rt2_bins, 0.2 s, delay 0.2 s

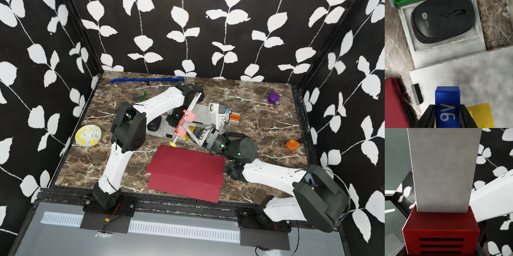R 176 19 375, 17 86 49, 58 31 -75, 50. L 371 94 89, 14 29 -95, 92 -40 2, 25. Camera -175 -28 909, 54 4 -84, 9 -100 2

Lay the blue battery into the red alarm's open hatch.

0 128 128 128 128 128 128 233 118 127 159 119 119 102 255
